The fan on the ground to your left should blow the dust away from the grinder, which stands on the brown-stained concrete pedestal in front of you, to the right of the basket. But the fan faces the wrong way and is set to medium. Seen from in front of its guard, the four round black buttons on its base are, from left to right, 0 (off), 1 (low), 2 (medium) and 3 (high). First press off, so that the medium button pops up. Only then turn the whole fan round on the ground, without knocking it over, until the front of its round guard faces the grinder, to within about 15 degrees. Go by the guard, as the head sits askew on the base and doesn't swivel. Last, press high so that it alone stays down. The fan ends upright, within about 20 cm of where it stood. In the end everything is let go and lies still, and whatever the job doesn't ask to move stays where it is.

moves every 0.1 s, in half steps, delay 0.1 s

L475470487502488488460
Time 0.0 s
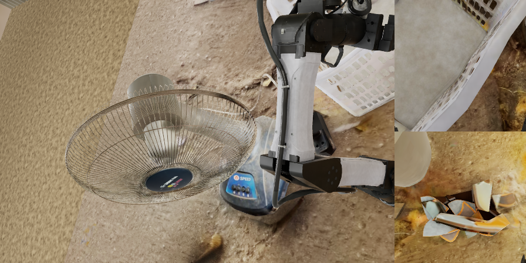C541 R553690305531587538578500437092 L446692391530587538580499440092

L448442475505476478460
L433430462508468472460
L435424456516468469460
L454442461512476473460
L455468460511474475479
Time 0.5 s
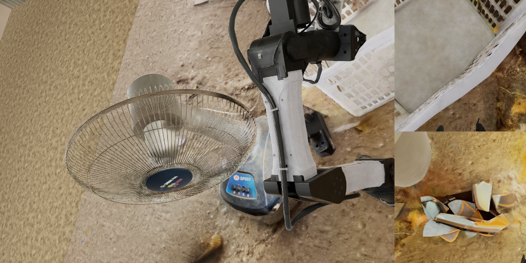C541 R553690305531587538578500437092 L434685385530584546589493455012

L451486459508470475500
L464494462505478481500
L470504461505476481500
L465522458504472483500
L475520468502478486500
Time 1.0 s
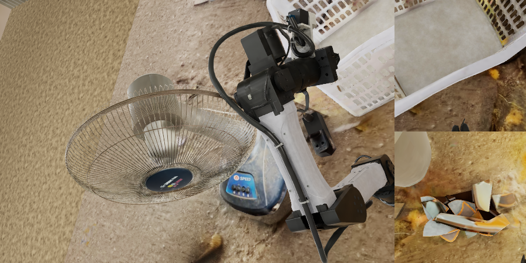C541 R553690305531587538578500437092 L422684378527578556596485476000

L477522468506478487500
L474528462507472488500
L468542460507464488500
L473542464509464489500
L475544471509464489500
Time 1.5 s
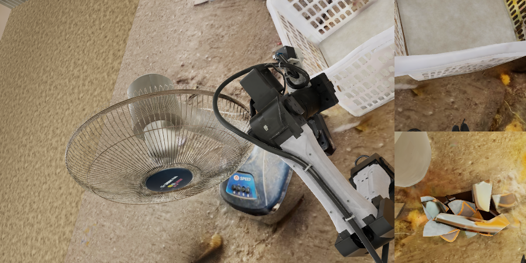C541 R553690305531587538578500437092 L413692369515576563597478504000

L477544475509464489500
L480542480508464491500
L483542483508466491500
L482542485508464491500
L476544488509462489500
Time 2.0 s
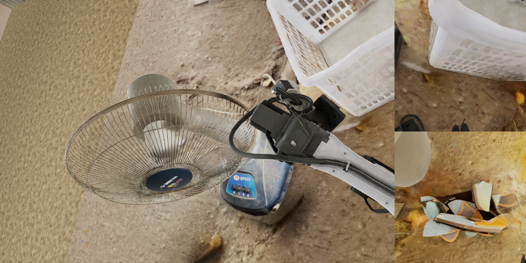C541 R553690305531587538578500437092 L405704363498576565589472536000

L476544491511466491500
L475542495511468491500
L473538498512470492500
L469538497512468492500
L458536494513466490500
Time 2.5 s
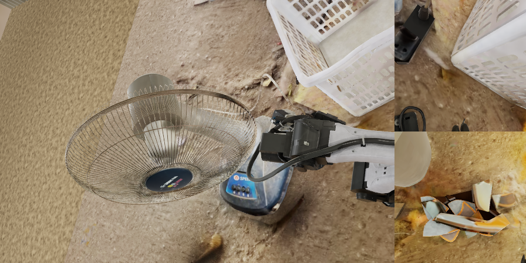C541 R553690305531587538578500437092 L398716359484576562569463563000

L454534493516466490500
L447530489519470487500
L441526487521472484500
L429518482524478484500
L424512478527480484500
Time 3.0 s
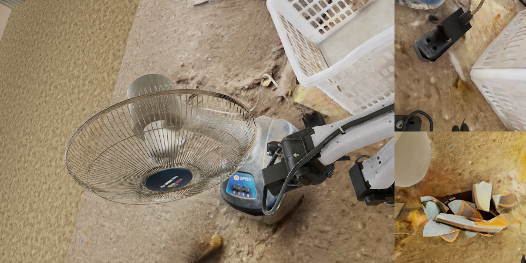C541 R553690305531587538578500437092 L387725354476576561540451577000

L443504486522488490500
L442498485523492491500
L435494481525492492500
L423494474526490491500
L414488472524492497500
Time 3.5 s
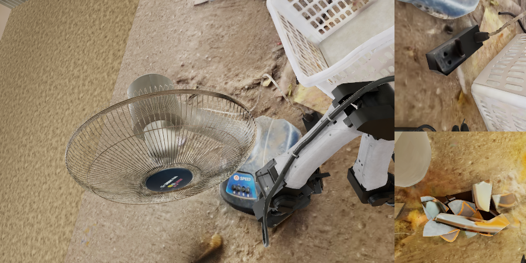C541 R553690305531587538578500437092 L375730349483571568521435573000

L408484472523494501500
L404482471524494502500
L427482481519494505500
L426484479518494507500
L417486477518494507500
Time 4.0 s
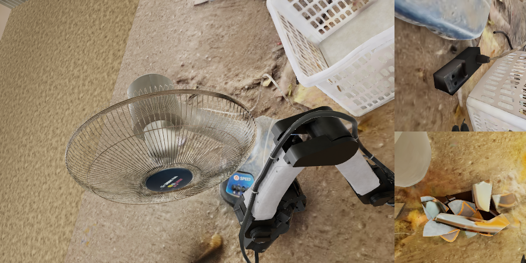C541 R553690305531587538578500437092 L361732343487564576510425565000

L403492473521494502500
L426492479516494506500
L425492481515494507500
L417494480515494507500
L402502477517494504500
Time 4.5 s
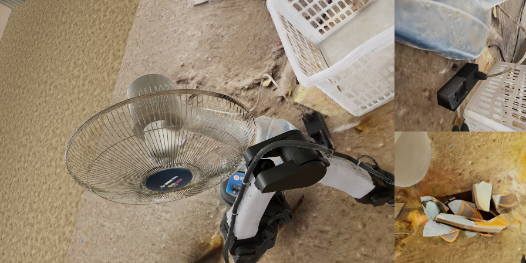C541 R553690305531587538578500437092 L348734339489558581505419558000

L426498485515494504500
L425498489516492506500
L417500487517492504500
L402508486520492501500
L426504492517494501500
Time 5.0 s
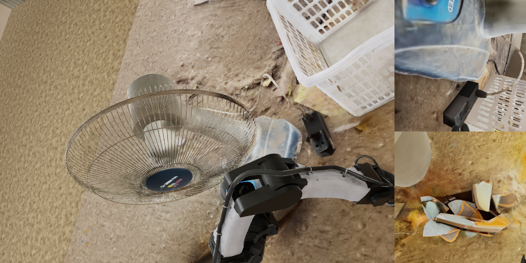C541 R553690305531587538578500437092 L334738335488552585501415553000

L428500499516494503500
L419498500517492501500
L410502498520492501500
L431502502518492500500
L438496502517492501500
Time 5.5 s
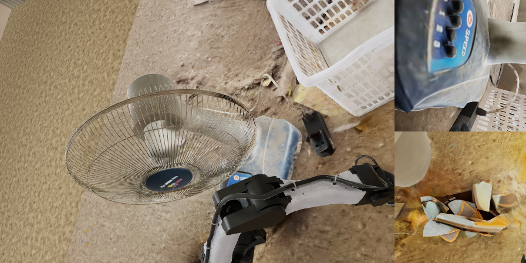C541 R553690305531587538578500437092 L320743332487546588498412547000

L442490504516492503500
L442492504516494503500
L451494506516494500500
L456494505513494500500
L464490506513494500500
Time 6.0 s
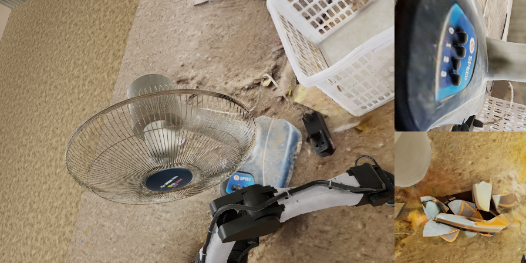C541 R553690305531587538578500437092 L311745331485542589497409542000

L466488506512496502500
L466490506512496502500
L468492507512496502500
L468492507512496502500
L474490507510496501500
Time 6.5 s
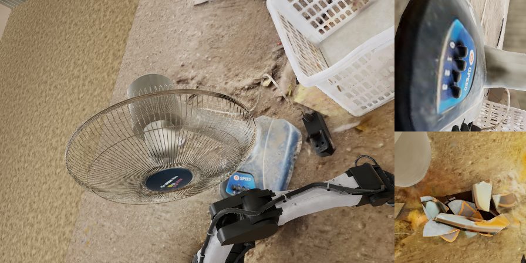C541 R553690305531587538578500437092 L307745331484540590495408540000

L481490507509496502500
L485488508509498502500
L486488507509498502500
L486488507507498504500
L485490506506498505500
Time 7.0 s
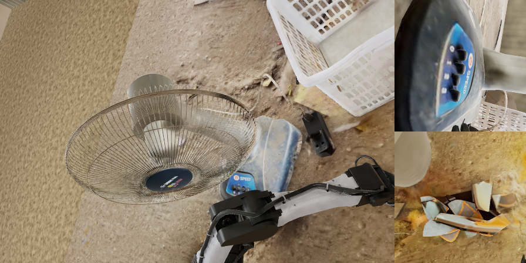C541 R553690305531587538578500437092 L306745331483539591494408538000

L488492505506498505500
L492494504
L496498502
hold
hold
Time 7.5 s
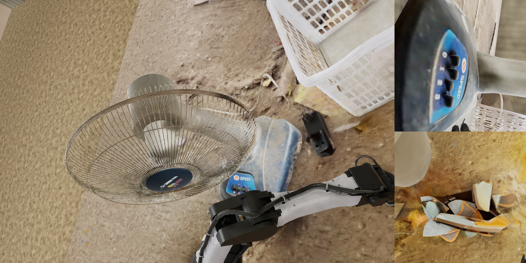C541 R553690305531587538578500437092 L304744332482536592495407535000

hold
hold
L491500526497506500500
L482498555498512499500
L477498577500516497500
L476500582500518494500
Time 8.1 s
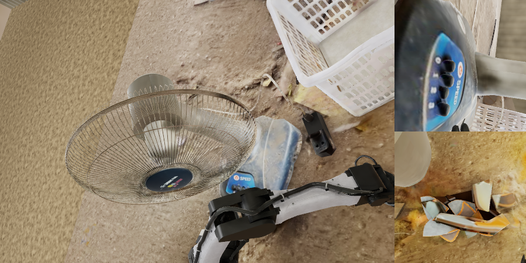C541 R553690305531587538578500437092 L302744337485536592499407536000

L476502572500514494500
L478504560500512494500
L486504548500510494500
L489514532501504496500
L493520520501500493500
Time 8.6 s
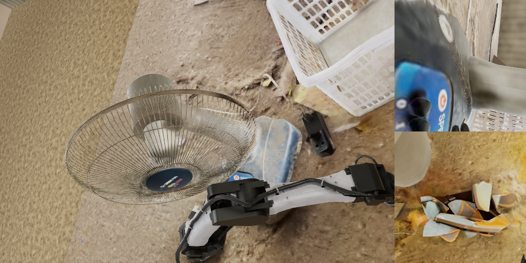C541 R553690305531587538578500437092 L297745352496537593504407537000

L495522512501498493500
L501522508501498490500
L505524507501498490500
L507526504502498491500
L512528502501498490500
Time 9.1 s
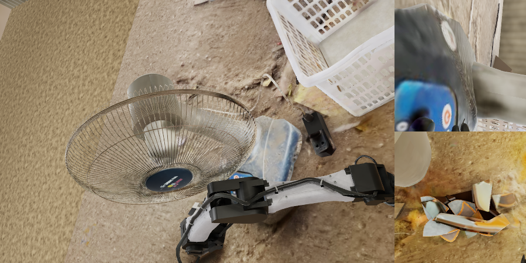C541 R553690305531587538578500437092 L295747355496537593505407537000

L513530500502498488500
L511528499502498488500
L510522501501498490500
L510518501502498491500
L510512501502500491500
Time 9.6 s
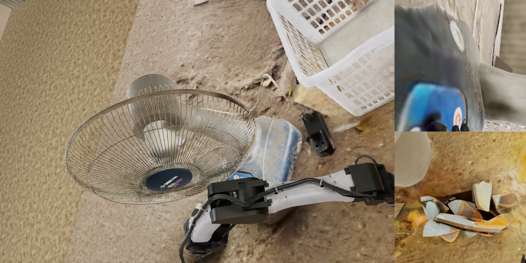C541 R553690305531587538578500437092 L295750355496537593504407537000

L510510501502500491500
L508510499501500493500
L507504498
L506502500
L506502500
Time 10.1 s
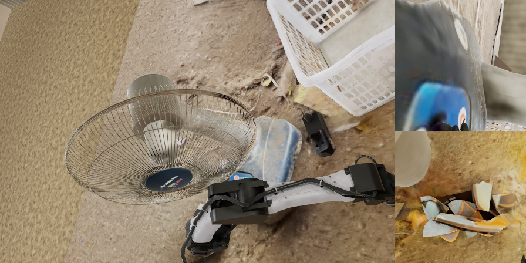C541 R553690305531587538578500437092 L296752355497536593502407536000

L506502500
L506502500
L504502498
hold
hold
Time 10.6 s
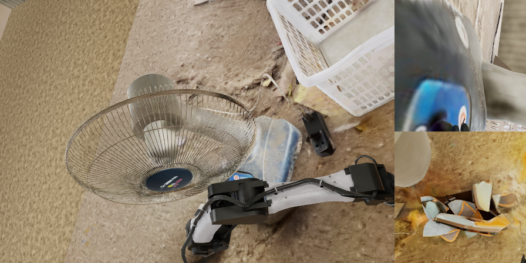C541 R553690305531587538578500437092 L296752355497536593501407536000

L501500498500500500540
L501500498500500500540
L500504497496500502540
L504526493486502501540
L505530491484504500540
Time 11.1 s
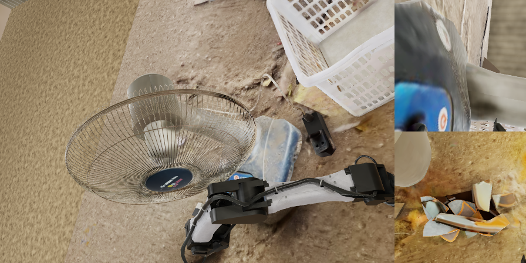C541 R553690305531587538578500437092 L296747356495528596500404528057

L506542490480506499525
L507556488479506498510
L506562487476506498500
L506564487476508498500
L507564488476508498500
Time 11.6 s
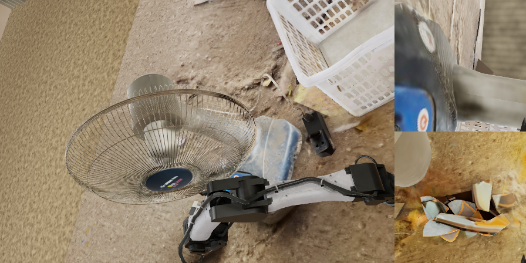C541 R553690305531587538578500437092 L296743357494526596500403526090

L507564488476508498500
L507564488476508498500
L506564487476508498500
L506564487476508498500
L506564487476508498500
L506564487476508498500
L506564487476508498500
L506564487476508498500
L507566488476508498500
L507564488476508498500
L506564487476508498500
L506566487476508498500
L506566487476508498500
L506566487476508498500
L507534480476508498460
L508504472476508498460
L514490449482498500460
L511478425489488509460
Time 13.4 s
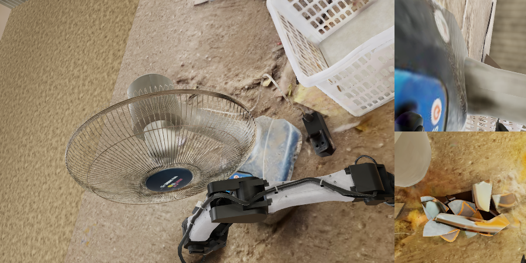C541 R553690305531587538578500437092 L298746356499533594497406533045

L514472412494482510461
L510460432495486512480
L510454451496490515500
L512458461497494516500
L514462462497494513500
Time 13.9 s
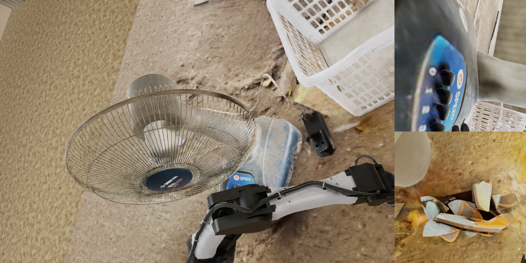C541 R553690305531587538578500437092 L302747343492536593493407535000

L512464461497494513500
L510464467498494512500
L509462474498496512500
L508462475498496512500
L507464477497496510500
